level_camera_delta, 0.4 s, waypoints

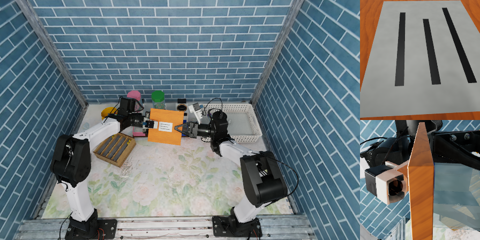R -10 621 469, -99 2 15, 11 73 67, 6. L -83 669 526, 95 29 5, -16 66 -74, 65. Camera 867, 0 77 64, 100 0 0

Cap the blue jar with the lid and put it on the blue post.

R510471509543503492494 L506442524550496491477
